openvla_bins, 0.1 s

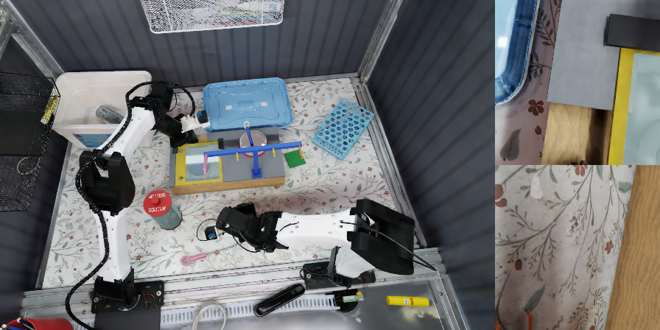R -27 149 894, -28 -13 95, -23 -95 -20, 32. L -180 -85 1004, 52 29 80, 23 86 -46, 0. Camera 923, -2 -46 -89

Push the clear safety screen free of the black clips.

122 125 126 139 122 128 87 128 131 126 128 128 128 0
